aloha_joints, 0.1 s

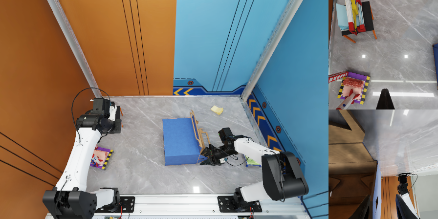R joints 9 83 40 -43 -52 98, 195 -141 68, -9 78 -63, -100 -7 5, 39. L joints -1 72 78 -66 0 0, 298 304 236, 50 -1 -87, -1 -100 0, 0. Camera -135 49 875, 65 1 -76, 0 -100 -1
[-0.015, 1.256, 1.362, -1.151, 0.000, -0.005, 0.00, 0.156, 1.449, 0.697, -0.747, -0.901, 1.710, 0.42]

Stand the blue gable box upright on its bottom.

[-0.015, 1.256, 1.362, -1.152, -0.001, -0.005, 0.00, 0.188, 1.404, 0.688, -0.651, -0.964, 1.793, 0.43]
